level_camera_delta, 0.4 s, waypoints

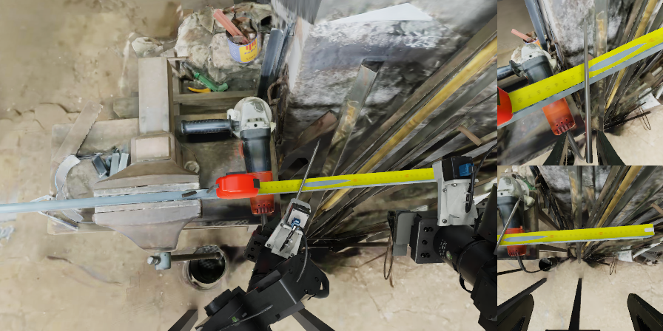R 285 595 65, -4 88 47, 100 2 4, 92. L 84 707 67, 28 60 75, 93 4 -38, 28. Camera 896, 2 97 24, 100 -2 0

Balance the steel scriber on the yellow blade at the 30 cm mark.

R500500500500500500500 L486441462502500497501
